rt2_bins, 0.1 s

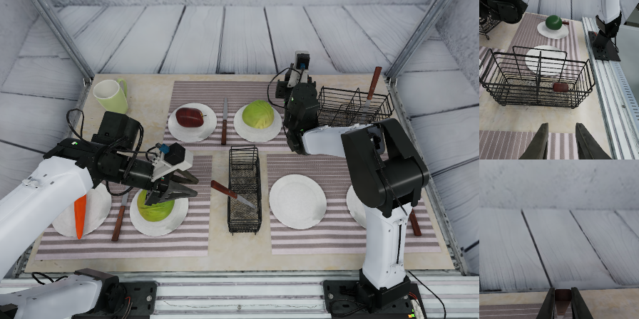R 584 -161 188, 99 -9 7, -9 -100 2, 16. L 216 105 184, -5 -86 -51, -99 -3 15, 29. Camera 1 4 712, 47 -1 -88, -1 -100 0

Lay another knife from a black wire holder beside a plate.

0 128 128 128 128 128 128 224 128 128 128 127 127 128 176
